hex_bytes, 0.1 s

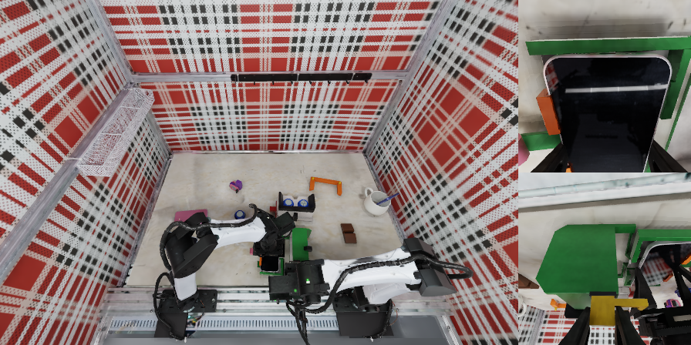R 131 764 203, 4 87 50, -100 0 7, 20. L 42 851 283, 11 99 0, 99 -11 -10, 71. Camera 885, 0 77 63, 100 0 0

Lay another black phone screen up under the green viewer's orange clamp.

800800800800800800EE880880C80480E80081264C
